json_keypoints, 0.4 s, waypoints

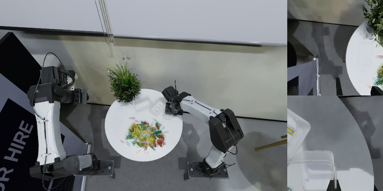R 320 -138 59, 24 -3 -97, -14 -99 0, 2. L 271 352 306, 47 -1 -88, 1 -100 2, 92. Camera -106 18 924, 53 3 -84, 2 -100 -2
{"right": {"points": [291.1, -134.6, 175.0, 321.2, -127.4, 58.6, 318.2, -148.9, 58.5]}, "left": {"points": [213.8, 353.0, 411.9, 271.4, 295.8, 307.3, 269.9, 408.0, 305.3]}}

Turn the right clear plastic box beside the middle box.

{"right": {"points": [286.8, -132.6, 156.3, 311.1, -126.6, 38.5, 308.5, -146.4, 38.7]}, "left": {"points": [213.8, 353.0, 412.1, 271.7, 295.9, 307.5, 270.1, 408.0, 305.5]}}
